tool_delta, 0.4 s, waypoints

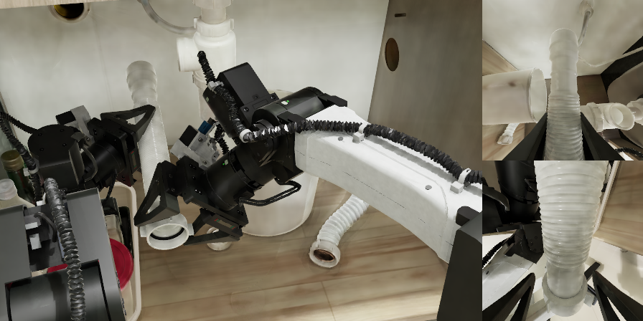R -94 497 445, -74 67 -8, 63 73 25, 80. L -142 481 647, 54 -7 84, 1 -100 -9, 40. Camera 772, 0 65 76, 100 0 0

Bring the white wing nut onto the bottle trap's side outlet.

R505502496500495506494 L500500500500500500460
